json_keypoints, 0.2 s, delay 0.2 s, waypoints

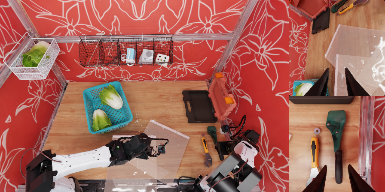R 204 -466 52, 38 3 -92, 1 -100 -2, 51. L 198 -72 146, 48 -54 -69, -83 -3 -56, 39. Camera -92 -48 913, 61 0 -79, -1 -100 -1
{"right": {"points": [158.6, -469.9, 163.0, 204.0, -431.1, 53.1, 205.0, -501.8, 51.3]}, "left": {"points": [139.7, -8.2, 229.4, 172.9, -73.2, 129.7, 222.1, -71.6, 162.6]}}

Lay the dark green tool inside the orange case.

{"right": {"points": [172.8, -471.9, 141.9, 220.0, -435.6, 31.9, 220.3, -506.5, 31.4]}, "left": {"points": [139.6, -9.0, 229.7, 172.9, -73.1, 129.3, 222.5, -71.6, 162.5]}}
